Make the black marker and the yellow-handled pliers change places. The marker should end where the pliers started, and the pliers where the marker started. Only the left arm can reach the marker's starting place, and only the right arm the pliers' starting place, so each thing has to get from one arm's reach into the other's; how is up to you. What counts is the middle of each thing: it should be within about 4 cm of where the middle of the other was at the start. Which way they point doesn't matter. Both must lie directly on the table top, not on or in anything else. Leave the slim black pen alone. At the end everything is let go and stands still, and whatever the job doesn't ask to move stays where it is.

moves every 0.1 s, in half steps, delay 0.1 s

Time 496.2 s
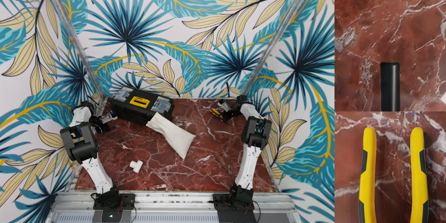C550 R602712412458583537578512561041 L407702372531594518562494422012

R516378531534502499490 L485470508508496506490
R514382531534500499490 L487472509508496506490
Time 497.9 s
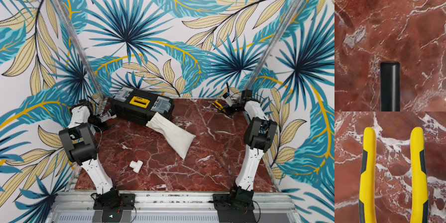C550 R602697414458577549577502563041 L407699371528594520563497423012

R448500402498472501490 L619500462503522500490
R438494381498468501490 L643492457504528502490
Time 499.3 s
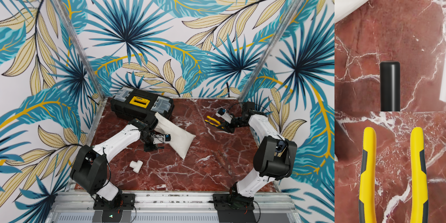C550 R583685375445575536551496586041 L492694337535594501508498400012

R483530472484496506490 L666500482500526500490
R486524478487496503490 L663502485498526501490
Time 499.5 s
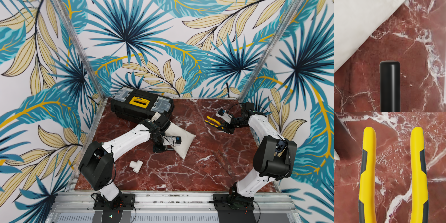C550 R582686374444576534550498586041 L506692335536593499500499400012

R490518485490498504490 L660504485500528503490
R495514491493500504490 L661516489500528503490
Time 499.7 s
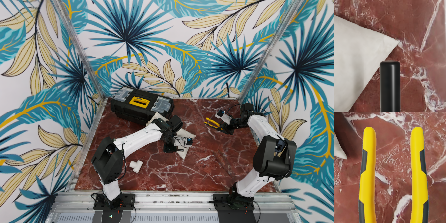C550 R581687372444576532549500587041 L520691335536593496492499400012

R499512496 L663530492500530503490
R500510497 L646566497500522503490
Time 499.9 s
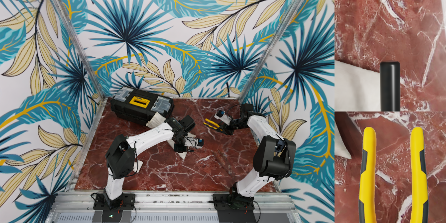C550 R581687372443576531549501587041 L534691335537593494484500401012

R500508500 L629594498500516503490
R501508502 L583608494498508504490
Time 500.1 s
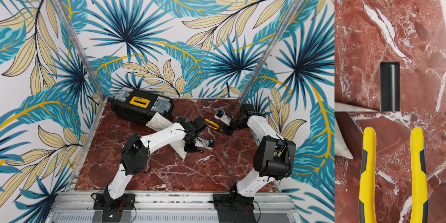C550 R581688371443576531549502587041 L545696335536593492479500402012

R501506502 L557606495
R501502502 L533586498501502502490
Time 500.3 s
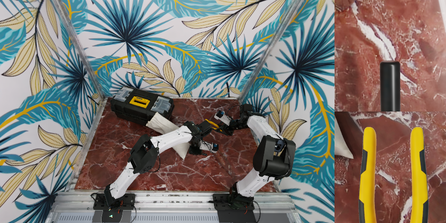C550 R581688371443576530549503587041 L549704334534594491478498403012

R501500502 L524574497
L517572495
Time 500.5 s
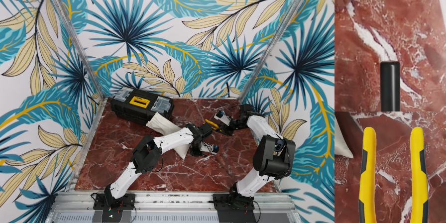C550 R581689371443576530549503587041 L550707335535593492478499402012

L512572492500504503490
L511564491
